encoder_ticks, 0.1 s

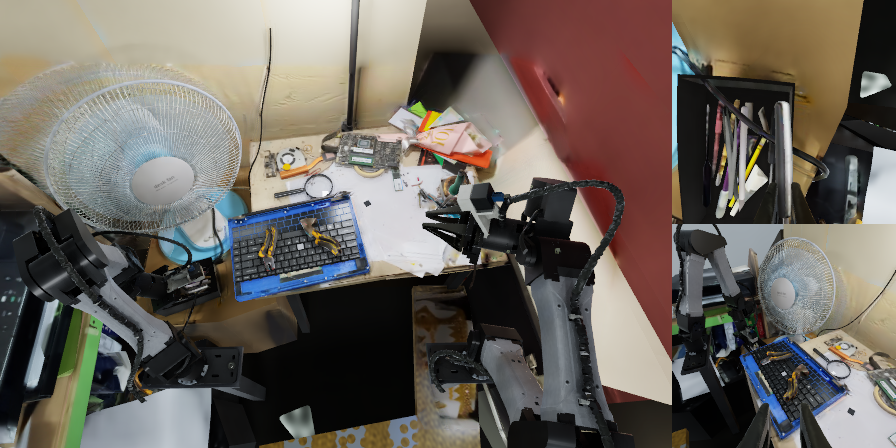R joints -10 48 48 -45 -76 -44, 194 -178 293, 34 93 -17, 94 -34 -1, 22. L joints 39 113 35 -15 20 108, 204 404 -100, 16 -30 -94, -93 -38 -4, 11. Camera -122 -22 888, 47 1 -88, -1 -100 -2
1936,2590,2595,1532,1186,1549,22,2493,3332,2444,1872,2270,3278,11

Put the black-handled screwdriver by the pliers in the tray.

1936,2590,2595,1532,1186,1549,22,2494,3419,2470,1977,2289,3292,4
